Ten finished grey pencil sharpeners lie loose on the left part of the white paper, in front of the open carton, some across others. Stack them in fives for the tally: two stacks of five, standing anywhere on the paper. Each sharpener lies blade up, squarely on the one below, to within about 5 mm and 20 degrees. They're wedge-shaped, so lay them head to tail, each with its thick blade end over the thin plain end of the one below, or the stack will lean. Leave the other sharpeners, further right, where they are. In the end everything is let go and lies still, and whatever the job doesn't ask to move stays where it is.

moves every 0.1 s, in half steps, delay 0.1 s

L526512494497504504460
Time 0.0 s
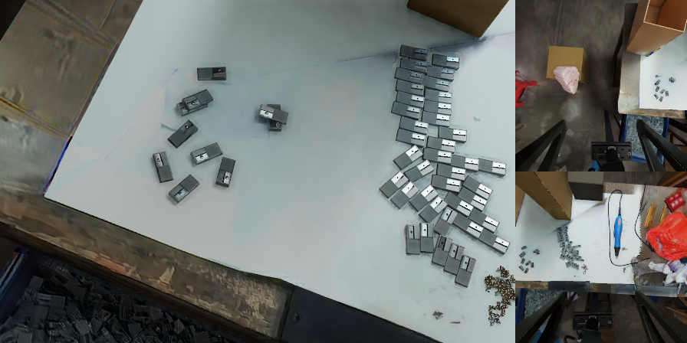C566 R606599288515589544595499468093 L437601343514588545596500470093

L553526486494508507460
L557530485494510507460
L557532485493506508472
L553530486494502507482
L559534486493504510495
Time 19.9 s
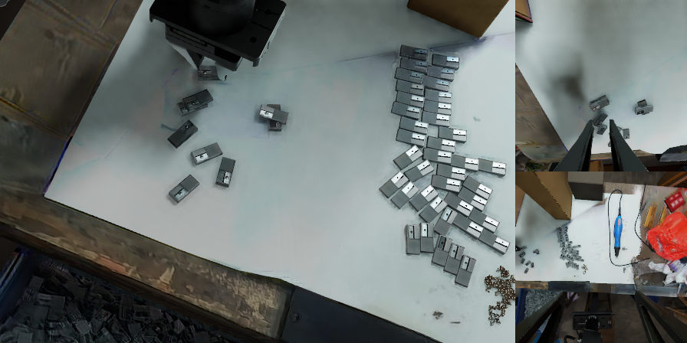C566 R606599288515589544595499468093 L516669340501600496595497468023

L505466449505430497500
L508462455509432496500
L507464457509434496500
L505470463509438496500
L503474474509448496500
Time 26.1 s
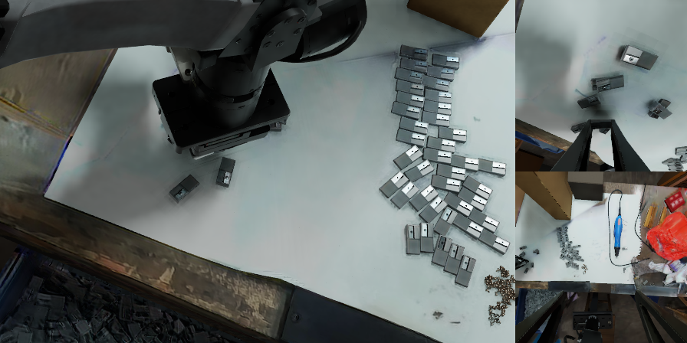C566 R606599288515589544595499468093 L516672324498600498594502534027

L502474499498622496490
L503478501500648496490
L501482502500662496490
L504480500500638496490
L506478499500610496490
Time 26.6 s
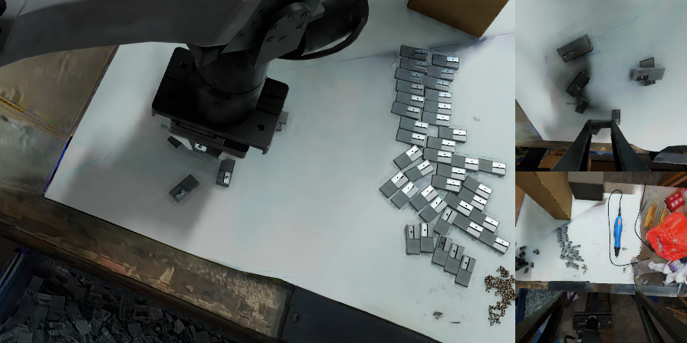C566 R606599288515589544595499468093 L516671324498600497593501462026

L510478498497588495490
L512478497497576495490
L514482496497570495490
L514488491498566496490
L515492489496566497490
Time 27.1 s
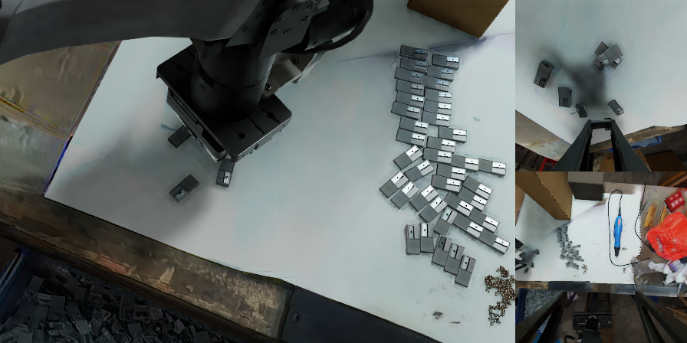C566 R606599288515589544595499468093 L516669324498600496562499422026

L516494488496564497490
L516496488496564495490
L515496489496564495490
L515494489496564495490
L515494491496564495490
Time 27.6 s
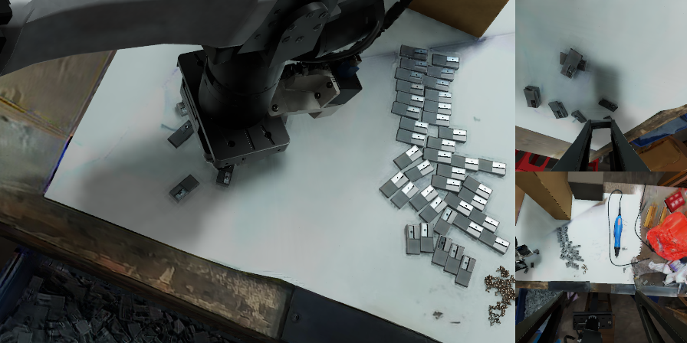C566 R606599288515589544595499468093 L518669322497600495530496405026

L515494491496564495490
L513494490494564496490
L511496490493562494490
L509498491493564494490
L508498494494546496490
